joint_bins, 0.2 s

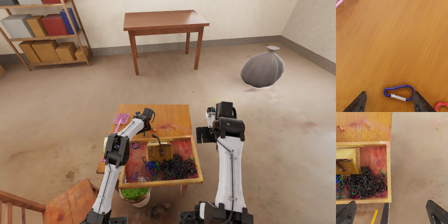R joints -13 76 97 -83 -6 -11, 273 -278 302, 48 0 -88, -2 -100 -1, 95. L joints -21 147 127 -48 -22 -38, 563 84 11, 45 23 -86, 38 -92 -5, 64. Camera -114 -64 876, 70 -4 -72, -7 -100 0

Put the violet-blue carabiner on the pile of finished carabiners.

128 128 128 128 128 128 255 128 127 126 129 129 128 174
